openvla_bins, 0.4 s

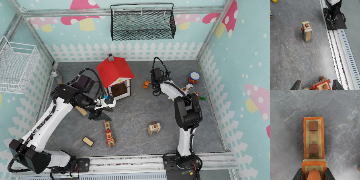R 181 -11 1097, 23 7 97, 87 44 -24, 31. L -119 119 768, 73 48 48, -8 77 -63, 43. Camera 986, 2 -51 -86

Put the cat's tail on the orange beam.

127 127 127 129 128 129 172 128 128 128 128 128 128 116
